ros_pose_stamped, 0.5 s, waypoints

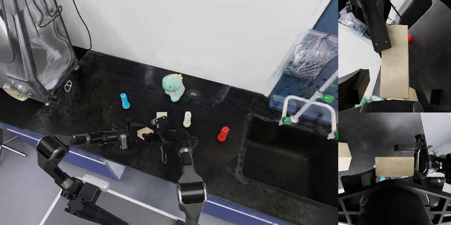R 350 20 197, 13 79 -60, -78 45 43, 56. L 345 64 173, 53 -83 -18, -54 -16 -83, 71. Camera -68 -240 1154, 50 19 -84, 35 -94 0
right_pose: {position: {x: 0.3503, y: 0.0203, z: 0.1974}, orientation: {x: -0.367, y: 0.814, z: 0.374, w: 0.250}}
right_gripper: {position: 0.0564}
left_pose: {position: {x: 0.3453, y: 0.0639, z: 0.1725}, orientation: {x: 0.416, y: -0.647, z: 0.639, w: 0.001}}
left_gripper: {position: 0.0707}

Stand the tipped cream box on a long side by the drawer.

right_pose: {position: {x: 0.3506, y: 0.0202, z: 0.1974}, orientation: {x: -0.368, y: 0.814, z: 0.374, w: 0.250}}
right_gripper: {position: 0.0459}
left_pose: {position: {x: 0.3453, y: 0.0624, z: 0.1723}, orientation: {x: 0.416, y: -0.647, z: 0.639, w: 0.001}}
left_gripper: {position: 0.0201}
